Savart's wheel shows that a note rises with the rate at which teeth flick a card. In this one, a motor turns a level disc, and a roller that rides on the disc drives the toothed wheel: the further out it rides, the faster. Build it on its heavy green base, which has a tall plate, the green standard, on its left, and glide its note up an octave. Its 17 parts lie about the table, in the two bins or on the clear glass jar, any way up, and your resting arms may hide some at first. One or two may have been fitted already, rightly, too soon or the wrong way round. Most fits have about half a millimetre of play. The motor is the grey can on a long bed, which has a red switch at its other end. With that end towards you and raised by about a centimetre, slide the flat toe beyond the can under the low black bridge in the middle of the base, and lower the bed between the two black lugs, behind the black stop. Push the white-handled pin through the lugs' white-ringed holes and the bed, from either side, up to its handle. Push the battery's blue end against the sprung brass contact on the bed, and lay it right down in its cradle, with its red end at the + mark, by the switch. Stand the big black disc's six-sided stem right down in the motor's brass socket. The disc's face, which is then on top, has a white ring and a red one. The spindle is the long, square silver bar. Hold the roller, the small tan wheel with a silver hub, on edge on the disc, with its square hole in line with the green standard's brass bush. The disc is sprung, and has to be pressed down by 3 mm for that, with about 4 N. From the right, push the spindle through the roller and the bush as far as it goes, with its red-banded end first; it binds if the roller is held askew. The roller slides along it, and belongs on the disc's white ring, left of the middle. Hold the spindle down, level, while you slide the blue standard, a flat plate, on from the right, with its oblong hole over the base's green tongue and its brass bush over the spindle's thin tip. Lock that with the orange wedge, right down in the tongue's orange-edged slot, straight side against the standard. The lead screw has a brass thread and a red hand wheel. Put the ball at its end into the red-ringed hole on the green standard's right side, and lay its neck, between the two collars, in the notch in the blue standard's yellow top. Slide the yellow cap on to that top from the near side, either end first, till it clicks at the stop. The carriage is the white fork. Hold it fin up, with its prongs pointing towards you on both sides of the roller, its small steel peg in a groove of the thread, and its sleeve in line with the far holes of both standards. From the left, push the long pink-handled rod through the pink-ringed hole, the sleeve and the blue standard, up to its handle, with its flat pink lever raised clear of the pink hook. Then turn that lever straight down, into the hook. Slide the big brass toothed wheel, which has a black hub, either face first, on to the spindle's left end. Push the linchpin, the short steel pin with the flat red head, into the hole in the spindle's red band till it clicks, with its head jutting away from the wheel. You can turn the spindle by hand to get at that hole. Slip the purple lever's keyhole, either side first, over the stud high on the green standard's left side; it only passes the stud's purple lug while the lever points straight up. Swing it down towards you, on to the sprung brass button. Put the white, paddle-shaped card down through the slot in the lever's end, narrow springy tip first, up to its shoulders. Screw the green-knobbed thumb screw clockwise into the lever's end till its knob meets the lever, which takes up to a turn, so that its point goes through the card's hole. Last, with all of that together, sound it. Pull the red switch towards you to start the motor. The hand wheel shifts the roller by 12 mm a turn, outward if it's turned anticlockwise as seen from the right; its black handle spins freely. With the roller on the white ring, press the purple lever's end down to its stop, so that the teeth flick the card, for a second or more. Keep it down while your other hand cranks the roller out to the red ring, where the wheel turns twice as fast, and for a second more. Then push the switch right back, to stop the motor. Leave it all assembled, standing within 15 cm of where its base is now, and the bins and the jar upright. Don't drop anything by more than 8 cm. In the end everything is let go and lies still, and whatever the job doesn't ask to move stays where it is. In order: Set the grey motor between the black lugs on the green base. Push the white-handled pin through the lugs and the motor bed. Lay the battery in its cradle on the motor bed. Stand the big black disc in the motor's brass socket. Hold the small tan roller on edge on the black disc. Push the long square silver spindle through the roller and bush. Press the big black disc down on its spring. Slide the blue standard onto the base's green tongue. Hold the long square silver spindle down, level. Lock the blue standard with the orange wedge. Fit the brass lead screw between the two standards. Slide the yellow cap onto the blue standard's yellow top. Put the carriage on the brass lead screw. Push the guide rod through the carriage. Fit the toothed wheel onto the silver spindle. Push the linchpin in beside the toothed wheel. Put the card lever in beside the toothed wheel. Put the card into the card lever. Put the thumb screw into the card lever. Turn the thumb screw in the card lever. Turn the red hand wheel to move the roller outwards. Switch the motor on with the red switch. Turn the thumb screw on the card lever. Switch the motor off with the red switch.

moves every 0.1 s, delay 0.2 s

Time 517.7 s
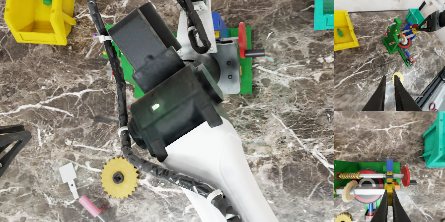C571 R469637283504590544600497498010 L398626254551572548583474451018

R499501502
R499501503
R499501503
R499501504
R498501505
R498501505
R498501505
R498501505
R498501505
R498503504
R499506502
R500509500
R500508499
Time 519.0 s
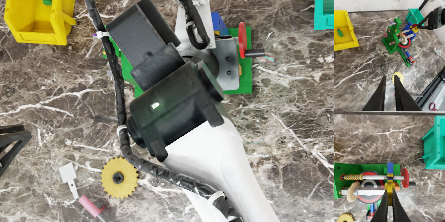C571 R469635284503589546600498498010 L398626254551572548583474451018

R501506498
R501506498
R501505498
R501505498
R501505498
R501505498
R501505498
R501505498
R501505498
R501505498
R501503497
R501502496
R502501495
R502499494
R502500492
R502500490
R502501489
R503502488
R504503487
